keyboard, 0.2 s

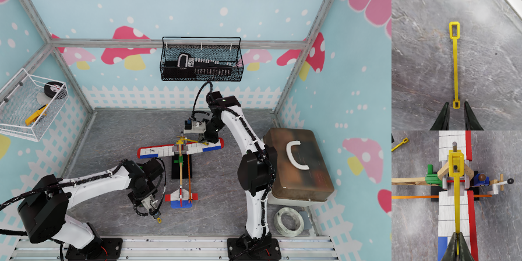R 27 695 500, -47 89 -1, -5 -1 100, 4. L -197 837 284, 4 100 -6, -77 -1 -63, 19. Camera 883, 1 78 63, 100 -1 0

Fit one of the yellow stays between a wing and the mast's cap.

R> d1 f5 l1 x4 L> x1
